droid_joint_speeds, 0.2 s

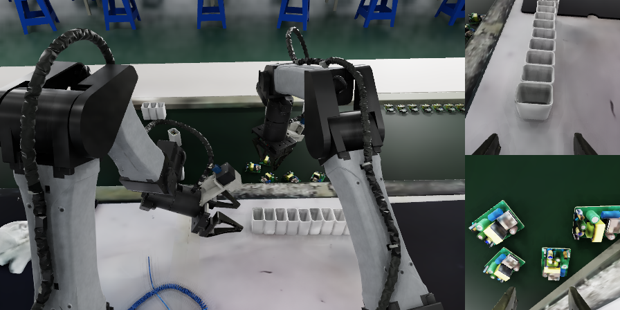R joints 11 149 128 -68 -4 66, 490 -94 35, 0 8 -100, -83 -56 -5, 45. L joints -10 117 47 -1 60 65, 303 0 49, 1 -88 -48, -100 -4 5, 62. Camera -109 11 573, 76 -1 -65, -2 -100 -1

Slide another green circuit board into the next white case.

[0.01, 0.00, 0.01, 0.00, 0.00, 0.01, 0.52, 0.00, -0.01, -0.01, 0.02, 0.00, 0.00, 0.33]
